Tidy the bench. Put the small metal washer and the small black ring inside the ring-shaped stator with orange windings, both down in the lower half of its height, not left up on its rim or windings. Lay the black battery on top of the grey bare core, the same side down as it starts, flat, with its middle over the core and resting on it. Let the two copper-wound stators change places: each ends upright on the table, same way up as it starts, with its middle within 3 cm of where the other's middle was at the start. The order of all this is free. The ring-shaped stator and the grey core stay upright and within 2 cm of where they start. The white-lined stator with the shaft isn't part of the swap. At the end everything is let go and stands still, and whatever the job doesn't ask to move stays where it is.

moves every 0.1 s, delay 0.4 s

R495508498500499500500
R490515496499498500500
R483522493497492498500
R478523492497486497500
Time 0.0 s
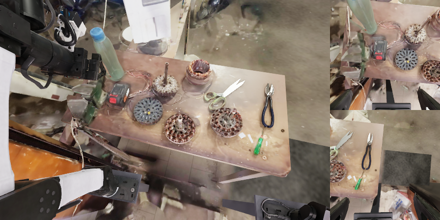C563 R618586296509588546599498484092 L442589327509589544599498484092

R476527491495482496460
R476529491494479495460
R483518495497484495462
R484518495497483495481
R482522494497481495491
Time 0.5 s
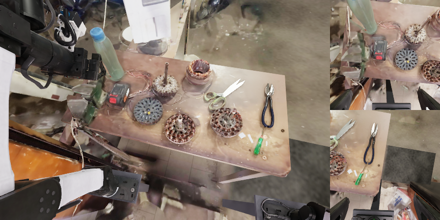C563 R611598294504592540600498494071 L442589327509589544599498484092

R485517494497484496500
R484519494497483496500
R482523495497481495500
R485519495497484496500
R485520495496483496500
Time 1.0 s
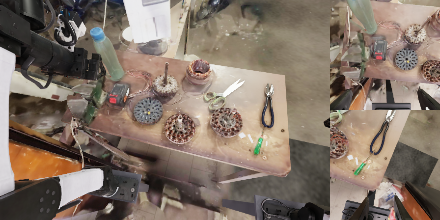C563 R604609291499595531598496517034 L442589327509589544599498484092

R483524496496481496500
R486519496497485497500
R486522495496484497500
R484527496495481497500
R486522496496485497500
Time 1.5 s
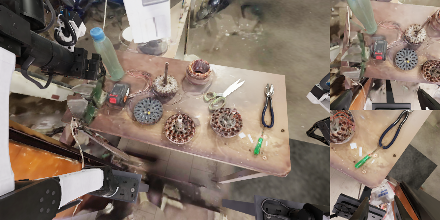C563 R597619288497597523592493538034 L442589327509589544599498484092

R486525495495483497500
R484528496494481496500
R488523496495485497500
R488526496494484497500
R487528497495482497500
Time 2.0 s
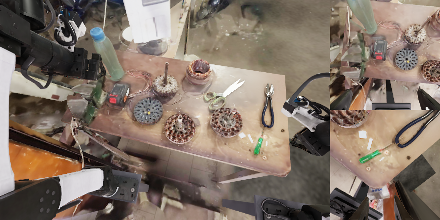C563 R592629286496599516583494555034 L442589327509589544599498484092

R488525496494484497500
R491523495495486497500
R492520499497487498500
R493521498496487498500
R493518497496488498500
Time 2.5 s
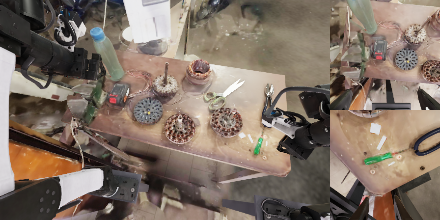C563 R587641284497600505570498572034 L442589327509589544599498484092

R495511498498491499500
R496509499499494499500
R497509501499495499500
R497511500499496499500
R497511500499496500500
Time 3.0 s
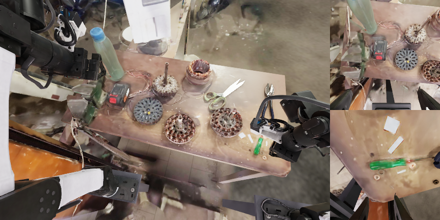C563 R585648283499600500560500580034 L442589327509589544599498484092

R496510499499496500500
R496510499499496500500
R496507499500497500500
R497504500
R497502500
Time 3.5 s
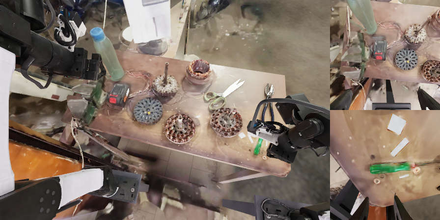C563 R584651283500600500558500581034 L442589327509589544599498484092

R497502501
R497502501
R497501501
R497501500
R497501500
R497501501
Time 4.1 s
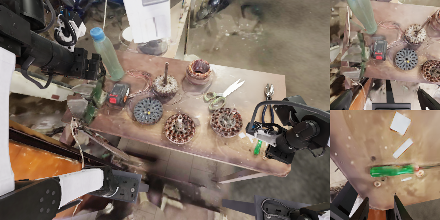C563 R584653283500600499557501582034 L442589327509589544599498484092

R498501501
R497501501
R498501500
R498501501
R497501501
R497501501
R498501501
R498501501
R497501501
R497501501
R498501501
R498501501
R498501501
R497501501
R497501501
R498501500
R498501500
R498501500
R498504501
R497507501
R497507500
R497508499
R497508500
R497508500
R497508499
R497509500
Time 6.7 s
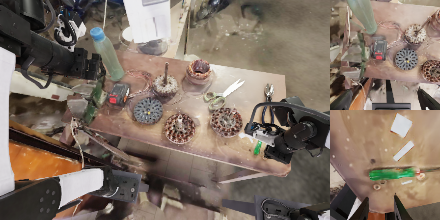C563 R584655283500600500557500582034 L442589327509589544599498484092

R497507499
R498507499
R498508500
R498510500
R498510499
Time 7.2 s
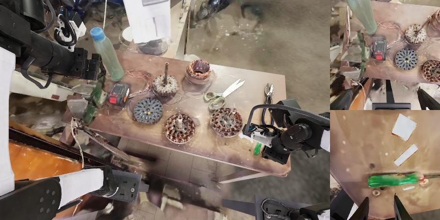C563 R583658283500600500556500583034 L442589327509589544599498484092

R499509499
R499509499
R498510499
R498510499
R500500500
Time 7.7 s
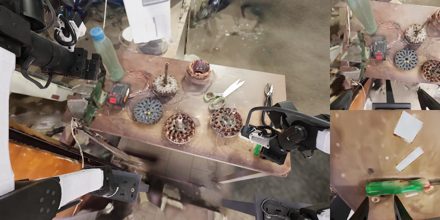C563 R583661283500600500556500583034 L442589327509589544599498484092

hold
R500499500
R499498500
R499498500
R499498501
R499498502501500500466
R499498502501500500466
R499498501501500500487
R499498501500500500486
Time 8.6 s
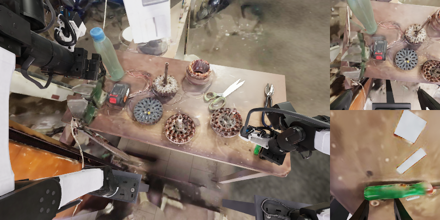C563 R583662283500600500556500583034 L442589327509589544599498484092

R499498500500500500486
R499498501
R499498501
R499498501
R499498501
R499498501
R499498501
R499498502
R499498502
R499498502
R499498502
R499498502
R499498502
R499498502
R499498502
R499498502
R499498502
R499498502
R499498503
R499498503
R500498503
R500498503
R499498503
R499498502
R500498503
R500498503
R500498503
R500498503
R498487505502501501490
R497477507
R490462520506505504490
R483453531509508506490
R474453543510510508490
R468456548510511510490
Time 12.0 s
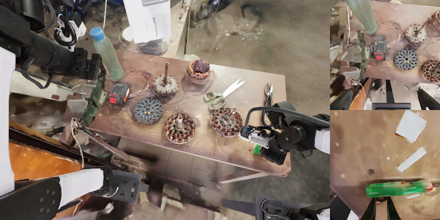C563 R583659283500600499556501583014 L442589327509589544599498484092

R468469544507511509490
R472482536503510508490
R475488531501510507490
R481493522500508506490
R480492525502507506490
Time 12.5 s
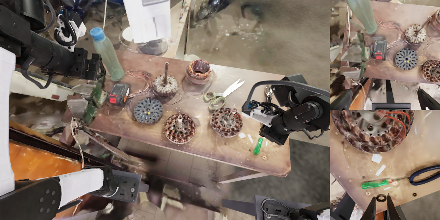C563 R575639301494599515564492577014 L442589327509589544599498484092

R478492528502507507490
R475491534503507507490
R479495526501506506490
R479497527502506506490
R477497531502507506490
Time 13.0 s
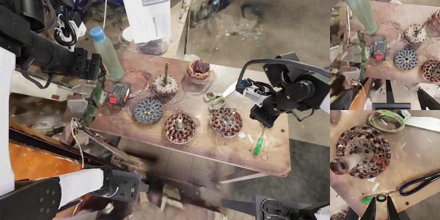C563 R568633313490597521571493570014 L442589327509589544599498484092

R474496537503507507490
R479498529502506506490
R479499529503506506490
R477499533503506506490
R473499539504507507490
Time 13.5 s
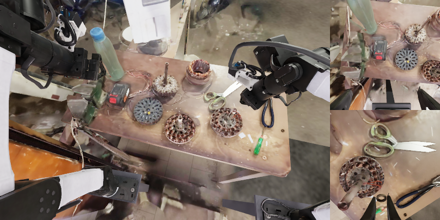C563 R560629326486595527577493564014 L442589327509589544599498484092

R479502530502506506490
R480504530502506505490
R478504534503506506490
R475505539504507506490
R480507529502506505490
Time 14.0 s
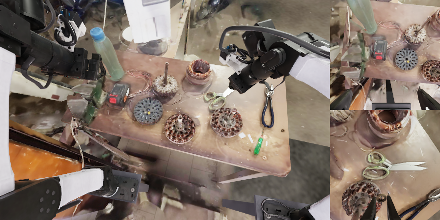C563 R552626339483593534582494557014 L442589327509589544599498484092

R481509530503506504490
R480509535504507504490
R477511541504508505490
R482514531502506504490
R485518528502507503490
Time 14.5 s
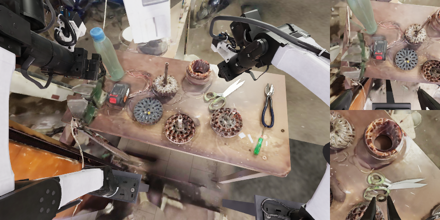C563 R545625351480589540586497551014 L442589327509589544599498484092

R486518528503506503490
R485518529503506503490
R487520524502505502490
R490519520502505502490
R493515514501504501490
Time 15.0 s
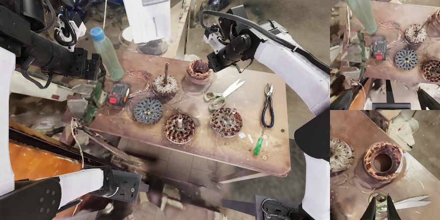C563 R538627364477585547589499545014 L442589327509589544599498484092

R495514512501503501490
R495515510
R496518510
R495519510
R495519510
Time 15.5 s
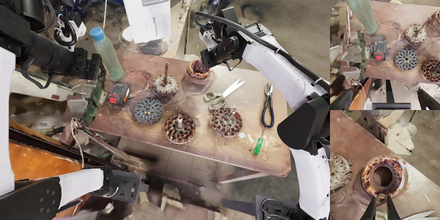C563 R534630371477583551591500541014 L442589327509589544599498484092

R496518509
R496518507
R497517504
R498515502
R499514502
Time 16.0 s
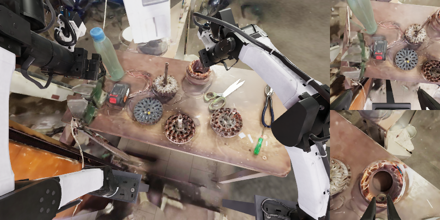C563 R533633374477582552591500540014 L442589327509589544599498484092

R499513502
R499514502
R499514502
R499514501
R499515501
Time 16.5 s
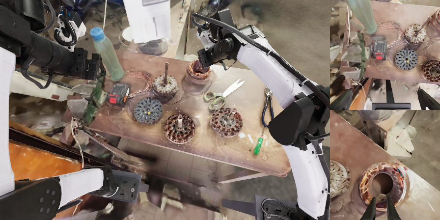C563 R533633375477582552592500540014 L442589327509589544599498484092

R499515501
R499515501
R499515501
R499515501
R499515501
R499513501
R499510501
R499509501
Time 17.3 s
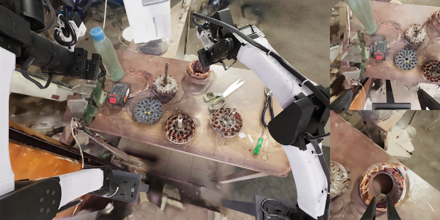C563 R533633375477582552592500540014 L442589327509589544599498484092

R500509501
R499509501
R499509501
R499509501
R499509501
R499509501
R499509501
R499509501
R499508501
R500505501
R500501501
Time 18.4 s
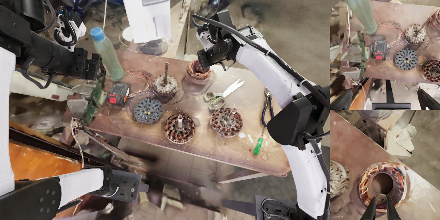C563 R532635375477583551592500540014 L442589327509589544599498484092

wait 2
R498507504
R496512507
R495519509
R494522509
R496522508
R496520508
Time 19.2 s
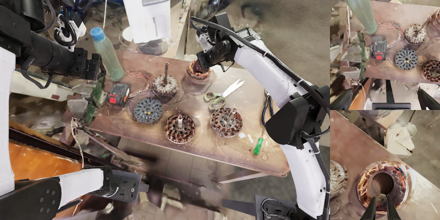C563 R532638375478583551592500540014 L442589327509589544599498484092

R497519506
R498522504
R500521501
R501519498
R501514497
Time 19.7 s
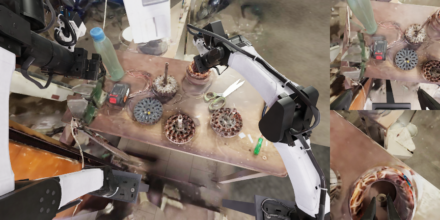C563 R530645379477582552592500540014 L442589327509589544599498484092

R501511497
R501510498498500499514
R501510497498500499508
R501510497498500499505
R501509497
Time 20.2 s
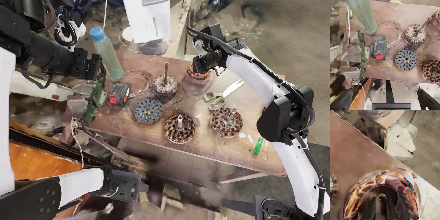C563 R530647380477582552592500540014 L442589327509589544599498484092

R501510497
R501510497
R501509497
R503500495
R504490492
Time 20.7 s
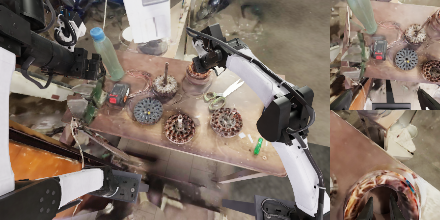C563 R530648380477582552592500540022 L442589327509589544599498484092

R507477487
R510462484
R511453484
R518451478500498500500
R524455474499497499500
R531462469497495498500
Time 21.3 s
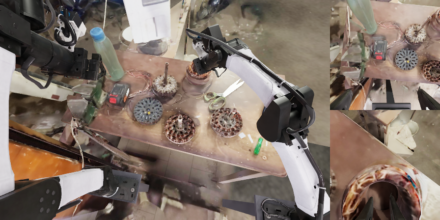C563 R531648377479585549592500540022 L442589327509589544599498484092

R525470478499496498500
R529475479499495498509
R533480474497494498509
R537481468496493497505
R529478477498495499500
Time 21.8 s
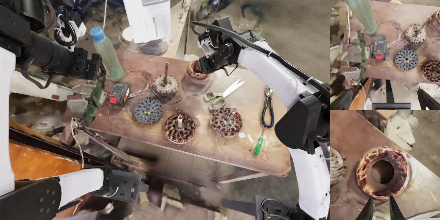C563 R537637367481587545591499542022 L442589327509589544599498484092

R528478477499494499500
R530482473497493499500
R536486466496493498500
R529485476498494500500
R528485475498494500500
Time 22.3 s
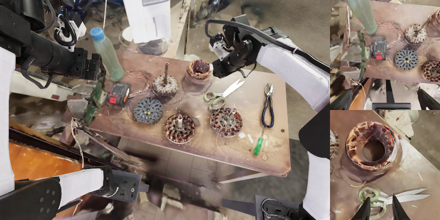C563 R548634358483591539589497546030 L442589327509589544599498484092

R529488471497493499500
R535491465496493498500
R528489475498494499500
R527490475498494499500 L500506503
R529493471497493499500 L500512505
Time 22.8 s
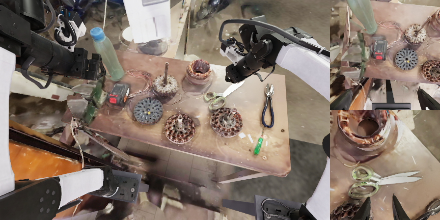C563 R559634348486594531586497551030 L442589327509589544599498484092

R534496465495493498500 L500518506498500501500
R527494474497494500500 L500513503
R526495475498493500500 L500519507497501503500
R528498470497493499500 L500529512494502504500
R533500465496493498500 L500539514491502505500
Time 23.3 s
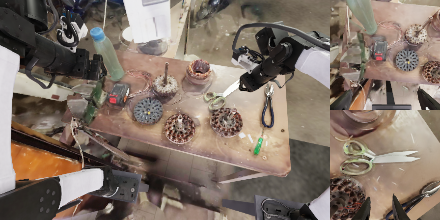C563 R571634338489597523583496555030 L442592328509590543599498484092

R525497473497494499500 L499531510492501504500
R525499474497493499500 L499531509493502505500
R528503472497493499500 L499533512493502506500
R534507466495493498500 L500542514490503507500
R526503473497494499500 L499534510491502506500
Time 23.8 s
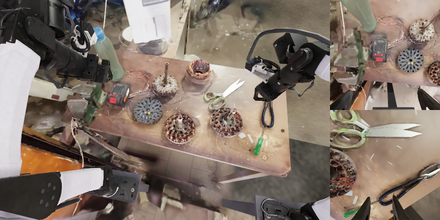C563 R582636328491598517580497560030 L442603332507593536598500482092

R524505474497493498500 L499533509492502506500
R526509472497493497500 L498534511493503507500
R532513469496493496500 L499542513491504507500
R526508477498494497500 L498535508491503506500
R523511481499494497500 L498532507492503506500
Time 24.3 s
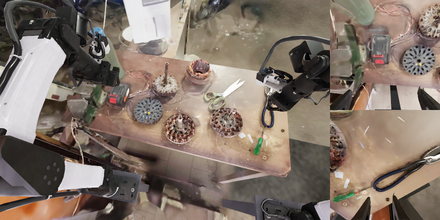C563 R591640320493599510576499564030 L442615337502596527598504480092

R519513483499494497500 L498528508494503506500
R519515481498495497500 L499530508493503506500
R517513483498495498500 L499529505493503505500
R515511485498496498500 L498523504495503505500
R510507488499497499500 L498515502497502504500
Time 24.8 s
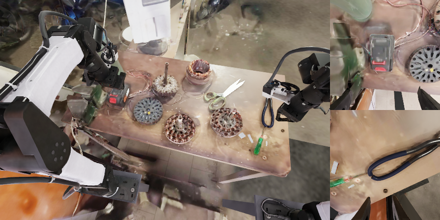C563 R600647312497600503573500569030 L442628342497598518597507477092

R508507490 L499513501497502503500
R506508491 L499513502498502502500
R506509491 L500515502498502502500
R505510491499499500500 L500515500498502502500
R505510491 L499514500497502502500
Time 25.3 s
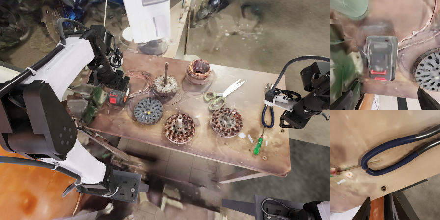C563 R604652309499600501570500571030 L441636343493599512596510475092

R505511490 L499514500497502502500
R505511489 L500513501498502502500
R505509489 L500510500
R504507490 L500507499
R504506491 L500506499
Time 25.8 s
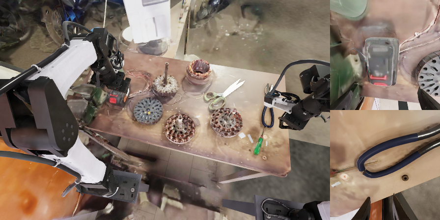C563 R605654309500600502570498572030 L441639344492599511596510475092

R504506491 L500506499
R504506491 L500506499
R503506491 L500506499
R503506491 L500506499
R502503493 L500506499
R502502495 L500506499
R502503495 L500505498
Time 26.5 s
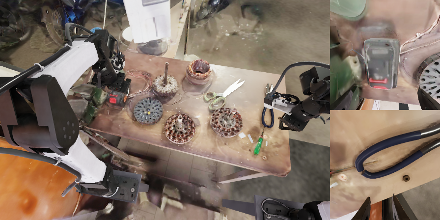C563 R605655308500600502570499572030 L441640345492599511596510475092

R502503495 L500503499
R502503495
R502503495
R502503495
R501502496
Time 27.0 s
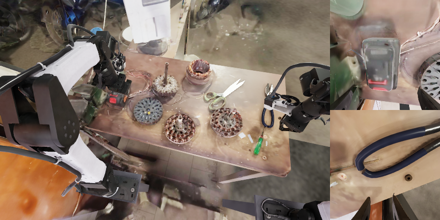C563 R605656307500600501569499572030 L441642344491599510596511473092

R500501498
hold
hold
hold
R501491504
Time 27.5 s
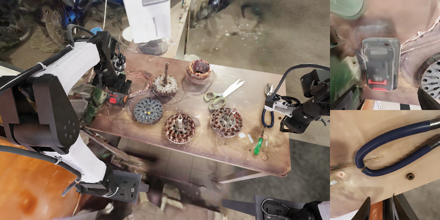C563 R606656306500600500569500572030 L441642344491599510596511473092

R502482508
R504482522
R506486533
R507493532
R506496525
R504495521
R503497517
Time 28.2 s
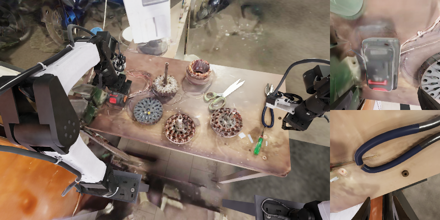C563 R607653311500600501569500572030 L441642344491599510596511473092

R502500513
R501502511
R501502510501501500500
R501502512
R502502514
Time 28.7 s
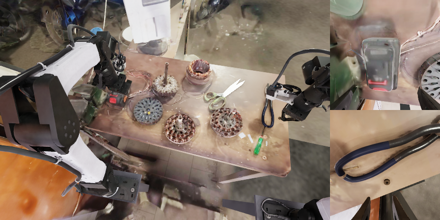C563 R609654317500600500569501572030 L441642344491599510596511473092

R502500513
R501497511
R501495511503501500500
R501494511503501500500
R501495510503501500500
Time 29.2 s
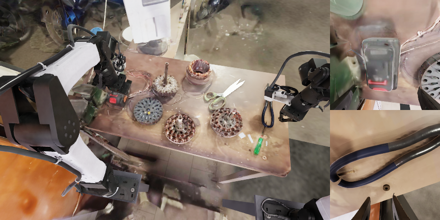C563 R609658317499600497569502572030 L441642344491599510596511473092

R501495510
R501495510
R501495510
R501495510
R501495510
R501495510
R501496507
R500498504
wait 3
